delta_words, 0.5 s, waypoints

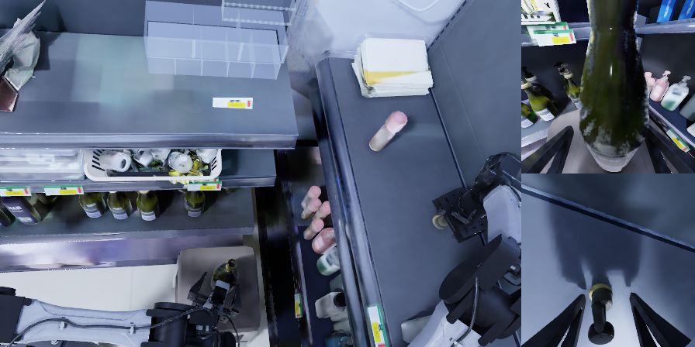R 613 803 328, 25 97 9, 40 -2 -92, 63. L 95 1091 222, 30 21 93, 95 3 -31, 92. Camera 828, 16 88 45, 98 -18 0

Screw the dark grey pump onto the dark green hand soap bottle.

R left 3 down 7 away 4 tipaway 1 tipleft 1 open 1 L right 6 down 2 away 2 tipnear 1 cw 1 tipright 2 open 1
